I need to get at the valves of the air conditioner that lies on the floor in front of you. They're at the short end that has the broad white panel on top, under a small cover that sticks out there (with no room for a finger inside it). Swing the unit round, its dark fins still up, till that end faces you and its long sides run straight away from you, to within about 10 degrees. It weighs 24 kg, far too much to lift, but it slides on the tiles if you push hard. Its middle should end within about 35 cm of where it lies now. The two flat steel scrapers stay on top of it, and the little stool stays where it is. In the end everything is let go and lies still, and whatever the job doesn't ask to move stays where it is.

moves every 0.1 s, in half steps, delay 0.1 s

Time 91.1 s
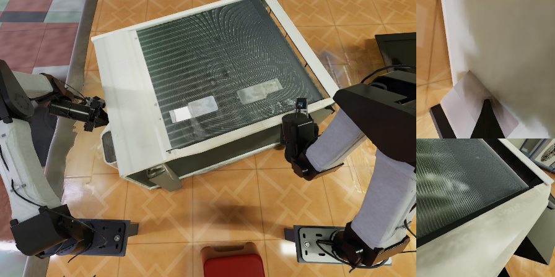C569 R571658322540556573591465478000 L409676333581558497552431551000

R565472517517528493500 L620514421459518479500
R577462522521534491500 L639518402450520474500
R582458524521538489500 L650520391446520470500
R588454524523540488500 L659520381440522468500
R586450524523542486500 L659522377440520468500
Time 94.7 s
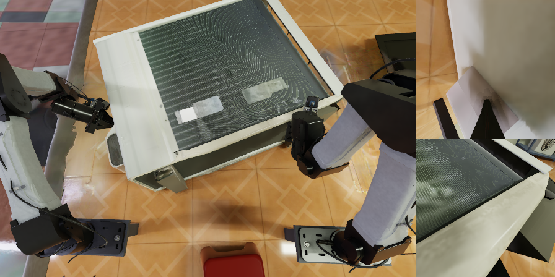C569 R575659324538557573592477470000 L412674329577563490558436550000

R550484508510520499500 L579508456475508482500
R563474513515528493500 L603512435466510477500
R579464516517534489500 L623514415458514473500
R593456519521542485500 L640514398448516468500
R607446520525550484500 L657516377438518463500
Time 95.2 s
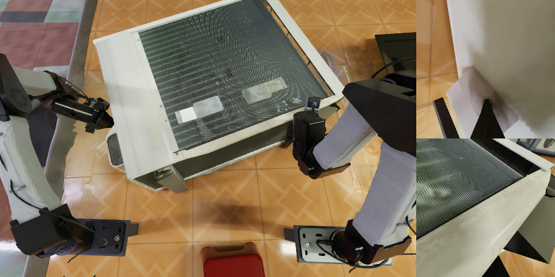C569 R575659324537557573593479469000 L413674329577563490559436550000

R621436521528556478500 L673516356431518461500
R621436523528552478500 L671514354435514461500
R615436522526546478500 L665510356440508464500
R500500500500500500500 L500500500500500500500
R500500500 L500500500
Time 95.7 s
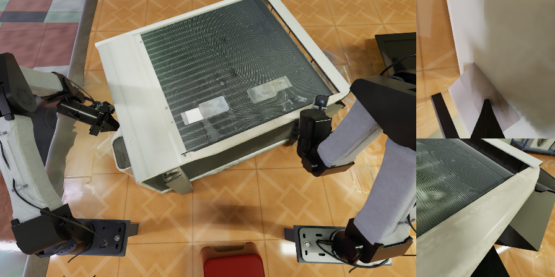C569 R580658325541556572591480464000 L415674325577561484560439552000

R496498498 L514508497
R498498498 L512506507
L505506510
L503506512
L503506512
